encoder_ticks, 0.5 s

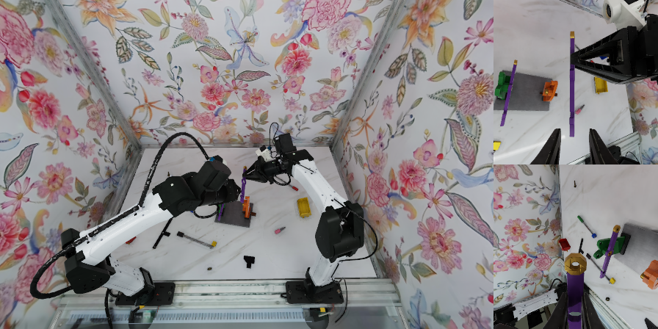R joints 16 99 89 -49 -52 35, 354 -65 257, 9 84 -53, -1 -53 -85, 14. L joints -55 88 93 -51 -9 -55, 258 -22 301, 52 -47 -71, -10 -86 50, 29. Camera -120 -61 901, 64 0 -77, -1 -100 0
2225,3177,3064,1490,1458,2445,14,1420,3052,3109,1464,1946,1422,29

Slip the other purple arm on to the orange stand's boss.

2225,3169,3068,1500,1440,2439,0,1420,3052,3109,1464,1946,1422,30
